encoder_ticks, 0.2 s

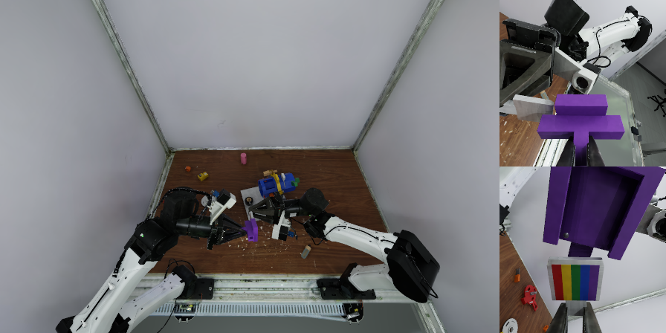R joints 44 78 42 48 -54 -63, 172 49 318, -15 98 11, 32 -6 95, 15. L joints -34 45 65 -51 51 -8, 91 85 357, -1 -95 -33, -84 -17 52, 12. Camera -130 49 910, 64 2 -77, 0 -100 -2
2544,2932,2524,2594,1434,1331,15,1657,2565,2790,1467,2630,1953,12

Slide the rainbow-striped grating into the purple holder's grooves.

2544,2932,2524,2593,1435,1331,0,1657,2565,2790,1467,2630,1953,0
